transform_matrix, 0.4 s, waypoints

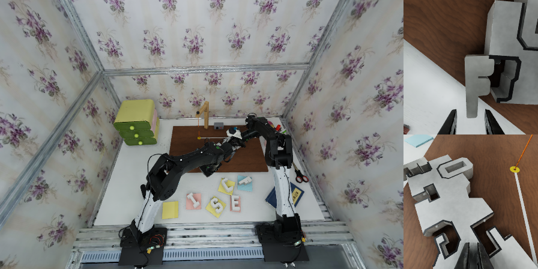R 472 -130 54, -7 82 -56, 100 8 -1, 8. L 301 5 51, 22 14 -97, 64 -77 3, 32. Camera -124 35 866, 64 0 -77, -2 -100 -2
right matrix: -0.034 0.997 -0.074 0.472 0.563 0.080 0.822 -0.130 0.826 -0.014 -0.564 0.054; gripper: 0.008
left matrix: 0.740 0.638 0.215 0.301 0.624 -0.769 0.137 0.005 0.253 0.033 -0.967 0.051; gripper: 0.032

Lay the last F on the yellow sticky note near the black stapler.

right matrix: -0.055 0.996 -0.070 0.471 0.582 0.088 0.808 -0.128 0.811 0.004 -0.585 0.048
left matrix: 0.737 0.645 0.200 0.303 0.625 -0.764 0.161 0.008 0.257 0.007 -0.966 0.036; gripper: 0.033
